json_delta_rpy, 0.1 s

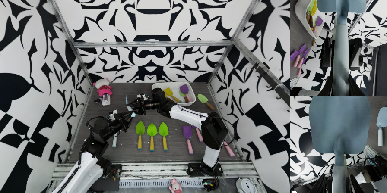R 290 147 272, -7 99 -16, -29 -17 -94, 41. L 237 132 288, 69 -72 -6, 30 20 93, 24. Camera -118 63 895, 62 -1 -78, -1 -100 0

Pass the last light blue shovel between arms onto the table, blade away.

{"right": {"position": {"x": -1.6, "y": -11.6, "z": 3.5}, "rotation": {"roll": 0.0, "pitch": -0.3, "yaw": 0.4}}, "left": {"position": {"x": 0.0, "y": 0.3, "z": 0.0}, "grip": 0.00}}
